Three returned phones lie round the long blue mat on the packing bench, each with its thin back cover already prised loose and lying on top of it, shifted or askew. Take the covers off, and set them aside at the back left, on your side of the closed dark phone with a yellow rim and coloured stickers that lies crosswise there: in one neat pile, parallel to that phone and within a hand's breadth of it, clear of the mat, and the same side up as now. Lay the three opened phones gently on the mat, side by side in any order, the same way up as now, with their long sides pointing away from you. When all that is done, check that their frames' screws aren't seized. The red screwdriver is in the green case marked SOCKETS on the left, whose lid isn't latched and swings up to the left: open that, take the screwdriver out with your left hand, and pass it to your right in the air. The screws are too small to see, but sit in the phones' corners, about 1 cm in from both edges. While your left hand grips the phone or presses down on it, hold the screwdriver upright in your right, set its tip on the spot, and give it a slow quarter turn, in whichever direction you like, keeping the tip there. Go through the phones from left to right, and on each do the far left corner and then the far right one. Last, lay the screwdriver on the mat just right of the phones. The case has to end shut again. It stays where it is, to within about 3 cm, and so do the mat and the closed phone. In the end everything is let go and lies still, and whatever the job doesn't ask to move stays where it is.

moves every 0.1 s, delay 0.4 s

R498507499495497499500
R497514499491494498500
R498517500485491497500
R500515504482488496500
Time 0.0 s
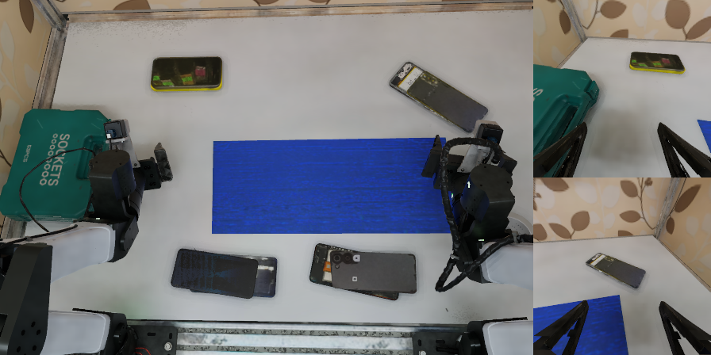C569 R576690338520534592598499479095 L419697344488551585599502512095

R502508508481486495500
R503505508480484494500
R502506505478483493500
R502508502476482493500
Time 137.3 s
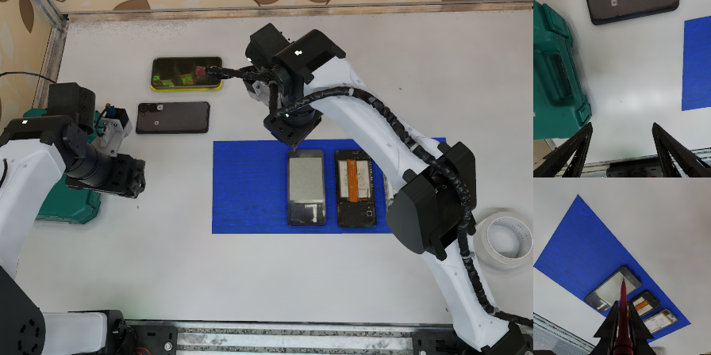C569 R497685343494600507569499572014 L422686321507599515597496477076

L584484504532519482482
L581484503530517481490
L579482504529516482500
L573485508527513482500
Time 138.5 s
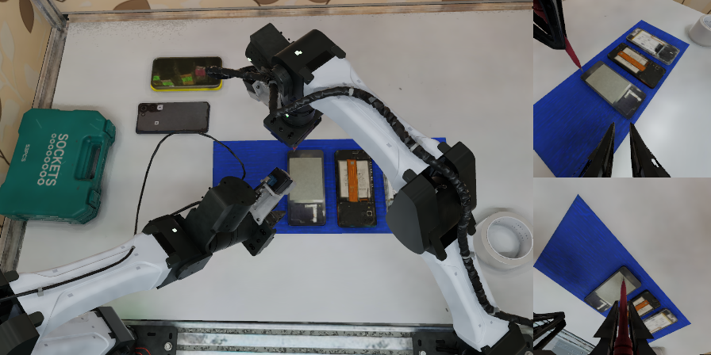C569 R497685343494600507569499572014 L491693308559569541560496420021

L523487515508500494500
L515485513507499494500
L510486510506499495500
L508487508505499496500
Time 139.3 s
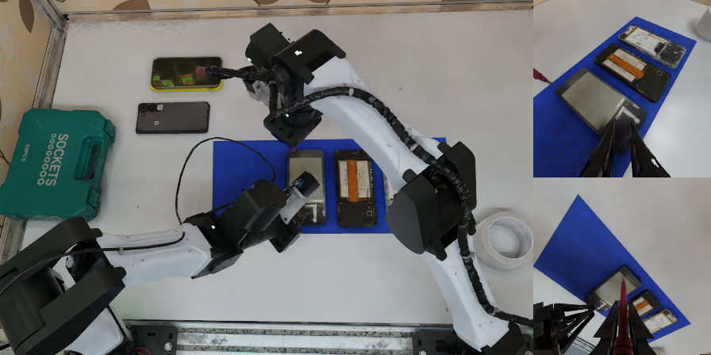C569 R497685343494600507569499572014 L502702311561568541557498418021

L504493504503500498500
L502496502
L501498501
hold
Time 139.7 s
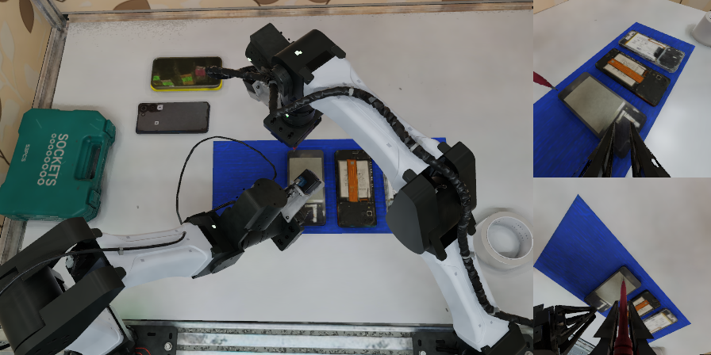C569 R497685343494600507569499572014 L503700312562565543558499418021

hold
hold
R499501501 L501502501501500499500
R498502502501500501490 L503503503502500497500
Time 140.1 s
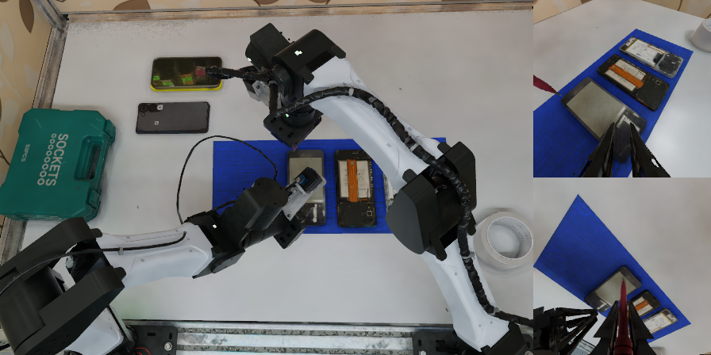C569 R497685343494600507569499572014 L504699313563563544558499418021

R499503502 L502511502501500498500
R500504501 L499519500
R499500502 L497521498
R498495503 L495521496
R497493504 L494519496
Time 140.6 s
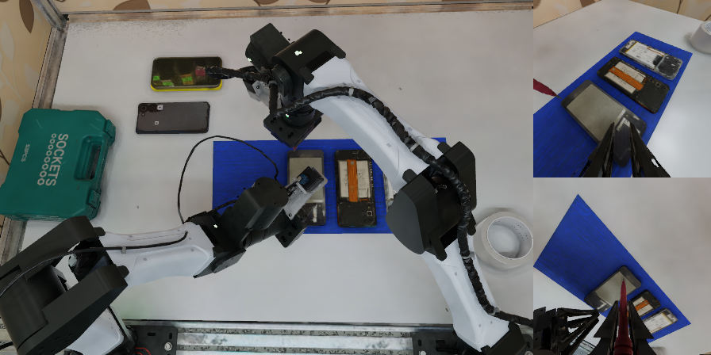C569 R497686342494600507569499572014 L505699314564562545558500418021

R498493503 L495518496499500501500
R498493503 L494518496498500502500
R498493503 L493518495498500503500
R499493502 L492514495498500503500
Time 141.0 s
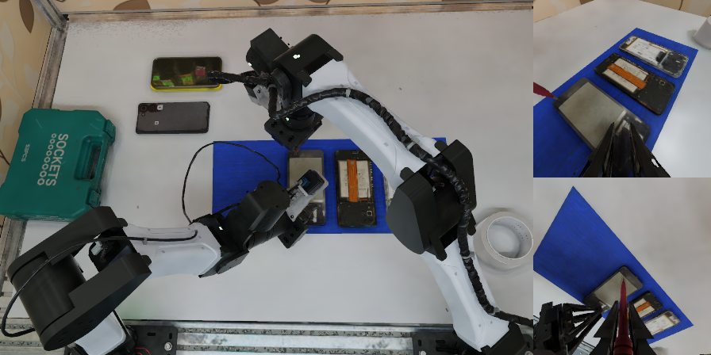C569 R498688342495600505569499572014 L505703314565561545558500418021

R499493501 L492511495
R500494501 L492510494
R500494501 L492510494
R500494501 L492510494
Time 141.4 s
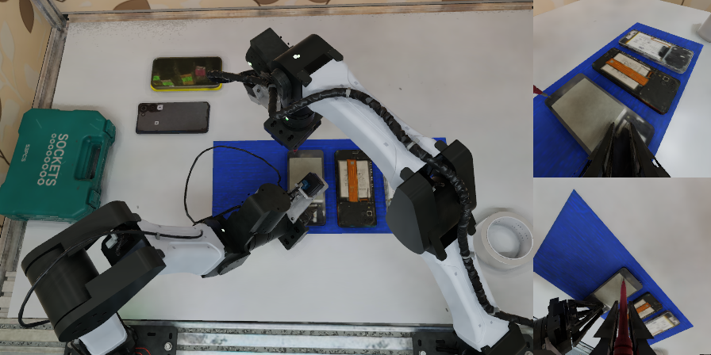C569 R497688342495600506569499572014 L506707315565561545558500418021

R500495500 L493510495498500502500
R500497500 L493510495497500503500
L494510496497500503500
L494510496497500503500
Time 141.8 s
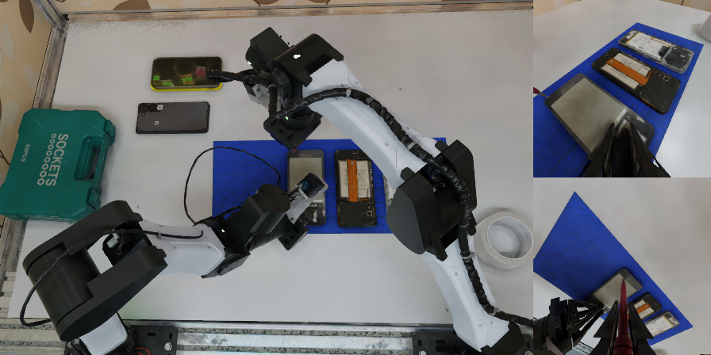C569 R497687343494600507569499572014 L505707314565561545557500418021

L494510496497499503500
L494509496497499503500
L495509496497499503500
L495509496497500503500
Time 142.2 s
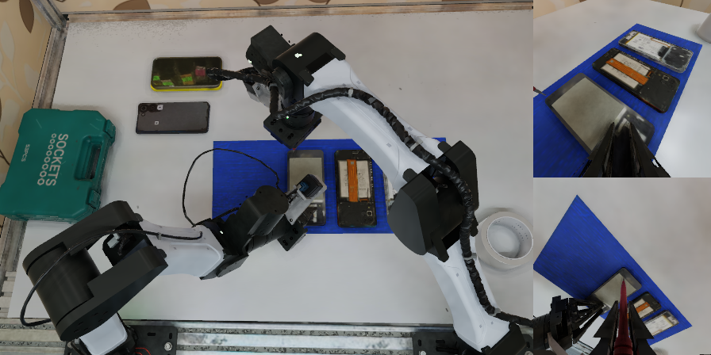C569 R497686343494599508569499572014 L505707314565560546557500418021

L495509496497500503500
L495509497498500503500
L496507497498500503500
L496507497498500503500
L496507497498500503500
L496507497498500503500
L496507497498500503500
L496507497498500502500
L496506497498500502500
L497506497498500502500
L497506497
L496506497
L496506498
L496506498
R499502502 L497506497
R498503503501500501490 L497506497
R498505502 L497506497
R500507501 L496506498
R501508500 L496506498
R501506499 L496506498
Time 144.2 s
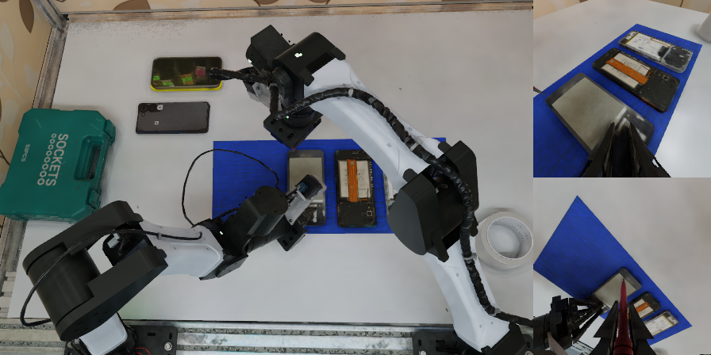C569 R497686343493599508569499572014 L505707314565560546557500418021

R501504500 L497506497
R501504500 L497506497
R500503500 L497506497
R501504500 L496506498
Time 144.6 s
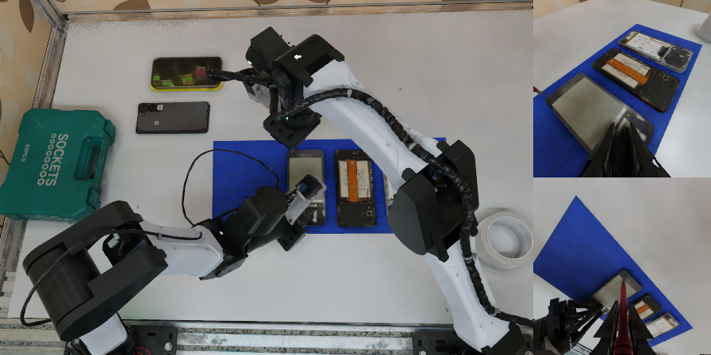C569 R497688343493599508569499572014 L505707314565560546557500418021

R501504500 L496506498
R502505499 L496506498
R502507498499500499490 L497506497
R503508498498500499490 L497506497
